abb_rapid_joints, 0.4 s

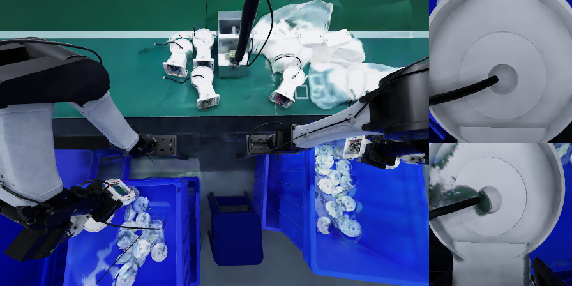R joints -97 95 57 -39 -1 16, -36 -579 439, -1 -23 -97, -92 37 -8, 77. L joints 155 70 38 -47 2 14, -196 346 447, -16 11 -98, 63 78 -2, 63. Camera -90 -5 961, 17 -1 -98, -1 -100 1
T_ROB_R: MoveAbsJ [-97.1,94.8,57.2,-38.8,-0.9,15.5], vmax, fine, tool0;
T_ROB_R: g_MoveTo 76.8;
T_ROB_L: MoveAbsJ [155.3,70.0,38.5,-47.1,2.1,14.2], vmax, fine, tool0;
T_ROB_L: g_MoveTo 63.3;

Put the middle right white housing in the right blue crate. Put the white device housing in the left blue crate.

T_ROB_R: MoveAbsJ [-102.0,106.4,61.4,-30.9,2.7,26.1], vmax, fine, tool0;
T_ROB_R: g_MoveTo 35.2;
T_ROB_L: MoveAbsJ [166.3,83.6,40.2,-33.6,3.4,15.2], vmax, fine, tool0;
T_ROB_L: g_MoveTo 21.6;
